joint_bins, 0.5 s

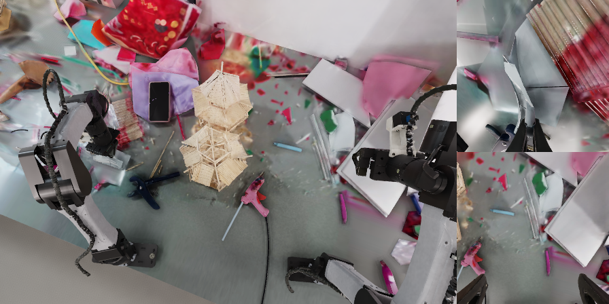R joints -12 77 99 -83 -7 -11, 279 -350 325, 49 1 -87, 1 -100 -1, 93. L joints 16 120 90 -74 -6 -60, 317 419 57, -26 3 -96, 93 -24 -26, 8. Camera 59 -3 900, 34 1 -94, 8 -100 2

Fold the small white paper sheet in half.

128 128 128 128 128 128 255 123 151 149 123 127 123 0
